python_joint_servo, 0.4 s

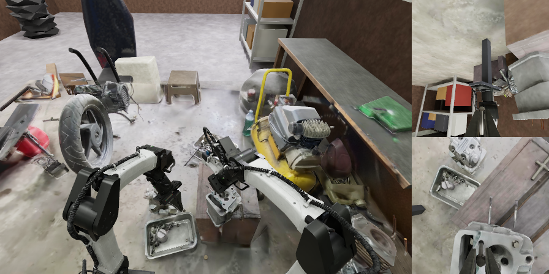R joints 35 95 83 -56 -9 -7, 301 -28 476, 21 33 -92, 70 -71 -9, 10. L joints -15 103 73 -78 39 -64, 222 99 425, -39 -55 -73, 82 -57 -1, 5. Camera -84 -14 1118, 70 5 -71, 8 -100 1
right.servo_j([0.614, 1.664, 1.449, -0.977, -0.151, -0.125])
right.gripper.move(0.010)
left.servo_j([-0.267, 1.794, 1.275, -1.360, 0.689, -1.116])
left.gripper.move(0.005)

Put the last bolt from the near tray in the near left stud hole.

right.servo_j([0.613, 1.664, 1.391, -0.930, -0.158, -0.133])
right.gripper.move(0.005)
left.servo_j([-0.267, 1.794, 1.275, -1.359, 0.689, -1.116])
left.gripper.move(0.000)
